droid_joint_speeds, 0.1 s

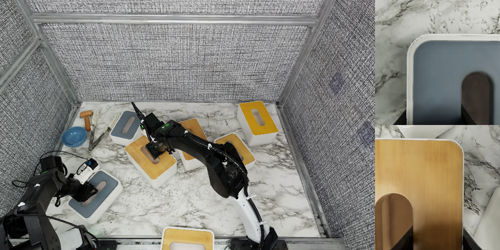R joints 47 131 114 -50 2 3, 377 83 81, 30 26 -92, 67 -74 1, 50. L joints 26 71 34 -40 22 56, 220 342 43, 35 -25 -90, -54 -84 3, 49. Camera -137 -43 881, 63 -1 -77, 0 -100 1

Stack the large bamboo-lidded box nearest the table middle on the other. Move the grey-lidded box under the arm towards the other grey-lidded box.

[0.01, -0.02, -0.03, 0.01, 0.00, 0.01, 0.70, -0.02, -0.03, -0.02, 0.02, -0.03, -0.04, 0.70]
